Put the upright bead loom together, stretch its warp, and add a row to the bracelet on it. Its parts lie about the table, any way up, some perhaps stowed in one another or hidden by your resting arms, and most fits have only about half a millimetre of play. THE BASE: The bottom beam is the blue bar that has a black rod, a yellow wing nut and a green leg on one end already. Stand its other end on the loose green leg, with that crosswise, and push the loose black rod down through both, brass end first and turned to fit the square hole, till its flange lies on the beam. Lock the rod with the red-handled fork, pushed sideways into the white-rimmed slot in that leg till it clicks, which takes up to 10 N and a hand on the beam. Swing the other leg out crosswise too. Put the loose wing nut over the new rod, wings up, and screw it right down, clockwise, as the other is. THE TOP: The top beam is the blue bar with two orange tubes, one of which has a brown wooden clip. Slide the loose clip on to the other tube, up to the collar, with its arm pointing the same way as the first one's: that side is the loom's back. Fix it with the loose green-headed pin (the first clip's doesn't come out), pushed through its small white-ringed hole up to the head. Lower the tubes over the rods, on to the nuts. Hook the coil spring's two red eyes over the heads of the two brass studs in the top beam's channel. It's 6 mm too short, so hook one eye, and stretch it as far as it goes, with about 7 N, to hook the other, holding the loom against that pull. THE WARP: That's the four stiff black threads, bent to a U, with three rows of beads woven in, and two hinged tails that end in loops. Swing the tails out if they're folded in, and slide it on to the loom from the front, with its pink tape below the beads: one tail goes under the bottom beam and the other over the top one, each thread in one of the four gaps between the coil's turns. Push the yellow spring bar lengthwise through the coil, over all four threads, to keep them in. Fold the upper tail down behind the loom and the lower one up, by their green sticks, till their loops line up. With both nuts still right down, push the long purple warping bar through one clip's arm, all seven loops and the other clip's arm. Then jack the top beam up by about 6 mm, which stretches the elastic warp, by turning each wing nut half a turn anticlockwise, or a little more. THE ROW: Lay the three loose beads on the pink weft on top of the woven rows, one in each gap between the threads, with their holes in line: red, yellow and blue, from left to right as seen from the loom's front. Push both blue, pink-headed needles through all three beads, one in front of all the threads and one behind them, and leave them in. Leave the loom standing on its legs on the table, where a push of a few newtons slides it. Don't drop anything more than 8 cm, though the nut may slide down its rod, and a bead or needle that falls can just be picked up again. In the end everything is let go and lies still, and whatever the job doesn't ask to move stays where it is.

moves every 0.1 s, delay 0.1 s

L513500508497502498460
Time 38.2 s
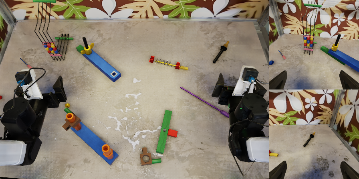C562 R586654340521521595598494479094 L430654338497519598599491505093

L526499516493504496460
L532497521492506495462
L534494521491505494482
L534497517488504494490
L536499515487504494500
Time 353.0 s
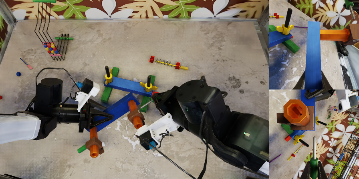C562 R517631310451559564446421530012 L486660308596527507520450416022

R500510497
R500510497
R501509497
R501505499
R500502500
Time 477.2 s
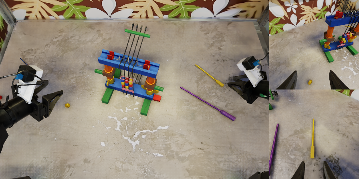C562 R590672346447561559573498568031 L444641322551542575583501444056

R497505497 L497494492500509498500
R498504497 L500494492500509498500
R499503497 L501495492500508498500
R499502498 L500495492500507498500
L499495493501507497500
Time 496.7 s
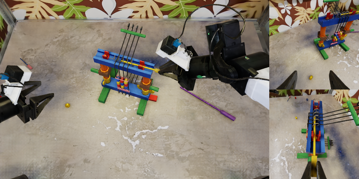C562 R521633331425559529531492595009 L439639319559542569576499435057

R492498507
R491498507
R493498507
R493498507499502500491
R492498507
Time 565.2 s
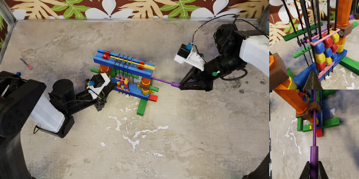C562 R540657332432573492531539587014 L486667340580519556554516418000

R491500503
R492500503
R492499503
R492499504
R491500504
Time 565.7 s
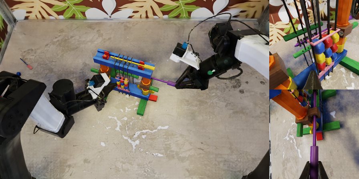C562 R537657333432573491531539587014 L486667340580519556554516418000

R492500504
R492500503
R492499504
R491499504
R491499504
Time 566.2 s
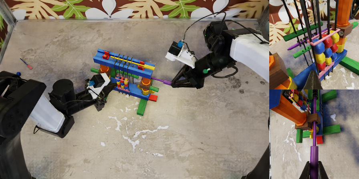C562 R534657334432573491531539587014 L487667340580519556554516418000

R491500504
R491500504
R491500504
R492499504
R495499503
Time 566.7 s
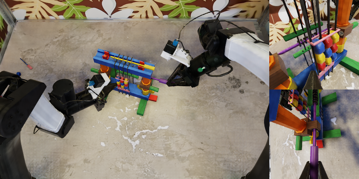C562 R530657335432573491531539586014 L487667340580519556554516418000

R497499502
hold
hold
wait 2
R497500502
R494501503501500501490
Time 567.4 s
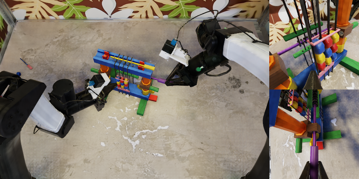C562 R529657335432573491532540586014 L487667340580519556554516418000

R492502503
R491502503
R491501503
R492501504
R494501502
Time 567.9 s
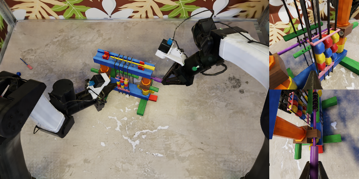C562 R526657336432573492531539587014 L487667340580519556554516418000

R494501502
R494501502
R492501503499500501490
R494501502
R496501501
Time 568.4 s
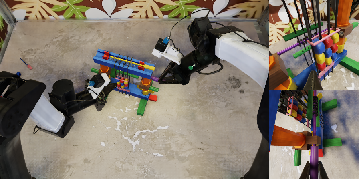C562 R524657337432573492531539587014 L487667340580519556554516417000

hold
hold
hold
R500501500499500501514
R500501500499500501513
R500501500499500501511
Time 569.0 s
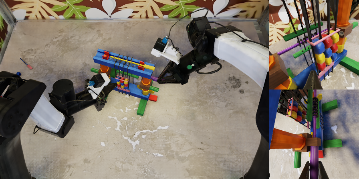C562 R523657337431572491530540587020 L487667340580519556554516417000

hold
R502501501
R503501501
R503501501
R502501501
R503501501
R502501501
R502501501
R502501501
R502501501
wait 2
R504499503 L494499498
R508497505 L488498496
R511493505 L483497493
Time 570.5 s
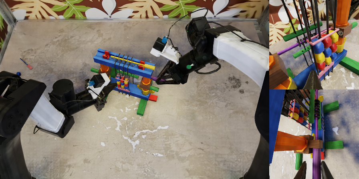C562 R522657338430571491530541586025 L487667340581519556554516417000

R513491502 L480496491
R513490500 L483493493500496499500
R513489498 L488489495501494498500
R513488498 L491487497501492498500
R513488497 L490486501501490498500
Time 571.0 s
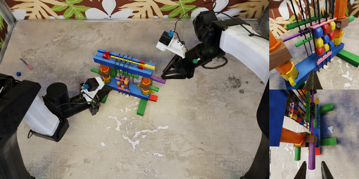C562 R527653340430571492531540586025 L481670336579522557555513418000

R512495491505501505500 L489485503501489497500
R510502485511504509500 L490486503501489497500
R508505479517506513474 L491488502501489497500
R503496486524506517474 L491487502501489497500
R498490497529507519491 L491486502501489497500
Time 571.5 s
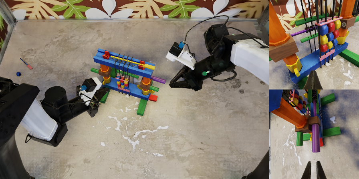C562 R533658332428569497533539586005 L479670336574523564563511423000

R495490501530507520500 L490485503502489497500
R490494502529507519500 L490485503502489497500
R485494503529507519500 L489486502501489496500
R481493505530507519500 L489486502501489496500
R478491505531507519500 L489486502501489496500
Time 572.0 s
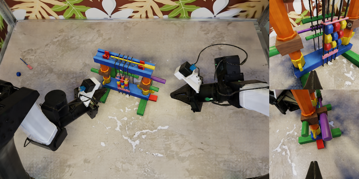C562 R533665326418554521538524589000 L477669336567524570570509429000

R474487505532506519500 L490486502502489497500
R474488506531506518500 L490486502502489497500
R475489507528507516500 L490486502502489497500
R476486509526507514500 L489486502501489496500
R482478512523507512500 L490486502502490496500
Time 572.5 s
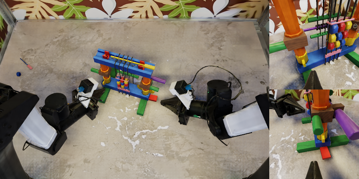C562 R524673324413535534540511591000 L475669335561525575576507435000

R491471513519506510500 L490487502502490496500
R498470510515505507500 L490487502501490497500
R500477505510504505500 L489487501501488497500
R501485501507503503500 L488486500500487496500
R501489499505502502500 L485491499498484496500
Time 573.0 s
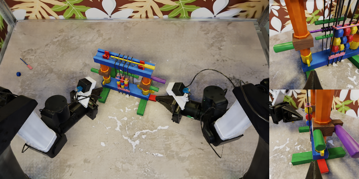C562 R521669327412523542543502590000 L474667335555524580581505442000

R500491499504501502500 L482494500497482496500
R499492500503500501500 L483495501497485497500
R499494500 L486497504498487497500
R500496500 L489498507498489498500
R500497500 L492500508498490498500
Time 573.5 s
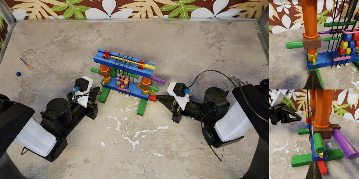C562 R521667327412520544544500590000 L471666335545525586588502453000

R500498500 L494499510498491498500
L494498509499493498500
L494499506500494499500
L494500503500495499500
L495500502500496499500
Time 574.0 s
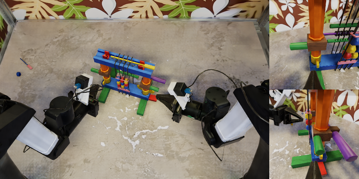C562 R521666327412519544544499590000 L471666337540526588591500458000

L495498502500497499500
L496497502500497498500
L496497502500497499500
L497497501
L498497501
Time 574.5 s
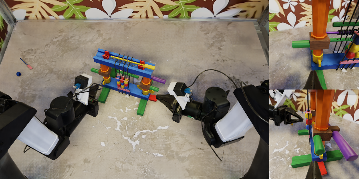C562 R521666327412520544544499590000 L470666338538527588592500460000

L499497500
L500496500
L501496500
L501498500
hold
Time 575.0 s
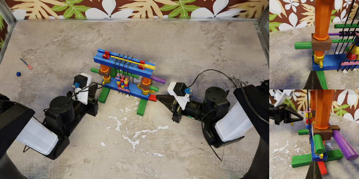C562 R521667327412520544544499590000 L469666338537526589592500462000

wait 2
R497500501 L501501503
R494501503 L502502506
R491501504 L503503509
R490502506 L504505510
R490504508 L503510509
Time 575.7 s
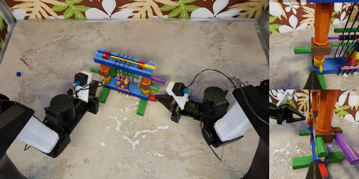C562 R519666327411519542543498590000 L470664340537525589592500462000

R491507509 L503511509
R491510508498502499500 L503511508498500501500
R491511508497503499500 L503511509
R495510509497503499500 L503510505
R499510509497503500500 L504510502
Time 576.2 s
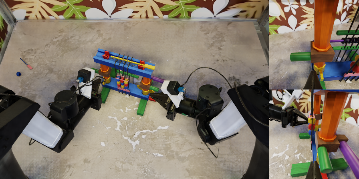C562 R516665328411518541541496591000 L472665343537524589592500462000

R502510509497502500500 L504509498498499500500
R504510509497501500500 L505509498498498500500
R504507510498500501500 L504508498499496500500
R505507509498498502500 L503507498499494500500
R504509506498496502500 L503506498500493499500
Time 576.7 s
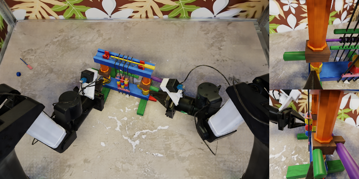C562 R516665331411517542542496591000 L474666343536525590593499463000

R503508505498494502500 L504504499502492499500
R502505505499494503500 L504504500502492499500
R502505506500494503500 L504503500503492498500
R502506505499494502500 L503501500503492498500
R502505505499494502500 L503501501502492498500
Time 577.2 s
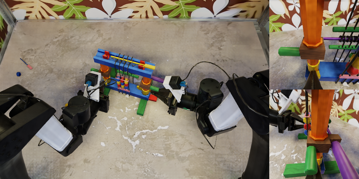C562 R517666332408515535535498594000 L475667342527524593596500472000

R502504505499494501500 L504500501501492499500
R502507506499494500500 L504501501501492499500
R502509505498495500500 L503504501501492499500
R502510506498495500500 L502506501500492500500
R502510506498495501500 L502508502501492500500
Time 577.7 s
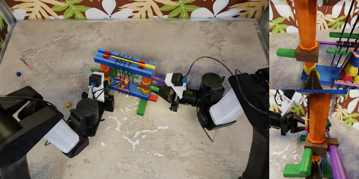C562 R517665333405512527527497596000 L478665342519520596598499481000

R502510507498495501500 L503507502501492500500
R502510507498495501500 L503507502501492500500
R502510508498496500500 L502505502501492499500
R502510508497496500500 L502505502501492500500
R502510509497496499500 L503505503501492500500
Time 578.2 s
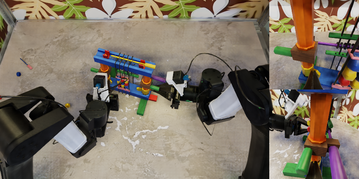C562 R517665334402510519518496598000 L479665342510518598600498490000

R502510509497496499500 L503506503502492500500
R501510508497496499500 L503508503502492500500
R501511507496497499500 L502508503502492501500
R500511508496497498500 L502507504502493501500
R499511508496500498500 L501507505502496501500
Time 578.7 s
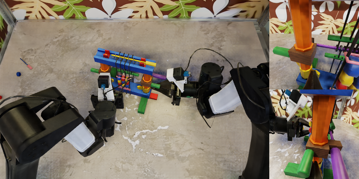C562 R517664336401510511511496599000 L481665343499514599600498501000

R499511509496503497500 L501506505
R499511509496507497500 L501506505501503501500
R499509510496509496500 L501506506501506502500
R500508510497509497500 L502506505500506502500
R500508509497508497500 L502506503500505501500
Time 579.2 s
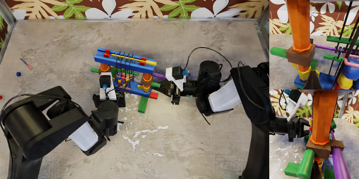C562 R516665336401511511511497599000 L482665345499512599600497502000

R500507508497506498500 L501506502500503501500
R500505507498505498500 L501506501500503502500
R500505507498505498500 L500507501499503502500
R500505506498505498500 L500507501499502502500
R500504505498504499500 L499506500
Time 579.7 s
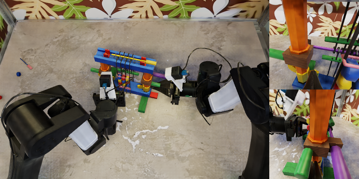C562 R516666337402513514514497599000 L482665345501511599600497499000

R500504504498503499500 L499506499
R500503503 L498503499
R500502502 L498501500
R500502502 L497501500
R500502501 L498501500
